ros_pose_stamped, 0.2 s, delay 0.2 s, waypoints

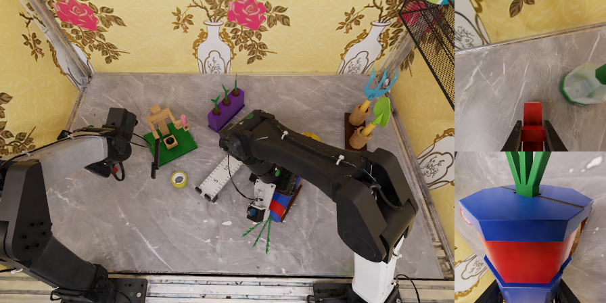R 251 -136 103, -6 -47 -88, 46 77 -44, 48. L 341 396 74, 20 69 -70, 97 -25 3, 22. Camera 10 -9 726, 49 3 -87, 2 -100 -2
right_pose: {position: {x: 0.2509, y: -0.1362, z: 0.1030}, orientation: {x: 0.238, y: 0.940, z: -0.243, w: 0.029}}
right_gripper: {position: 0.0476}
left_pose: {position: {x: 0.3408, y: 0.3957, z: 0.0736}, orientation: {x: -0.723, y: -0.570, z: -0.317, w: 0.227}}
left_gripper: {position: 0.0217}

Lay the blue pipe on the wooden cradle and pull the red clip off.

right_pose: {position: {x: 0.2491, y: -0.1359, z: 0.1019}, orientation: {x: 0.247, y: 0.933, z: -0.261, w: 0.019}}
right_gripper: {position: 0.0043}
left_pose: {position: {x: 0.3348, y: 0.3956, z: 0.0716}, orientation: {x: -0.727, y: -0.564, z: -0.309, w: 0.242}}
left_gripper: {position: 0.0115}
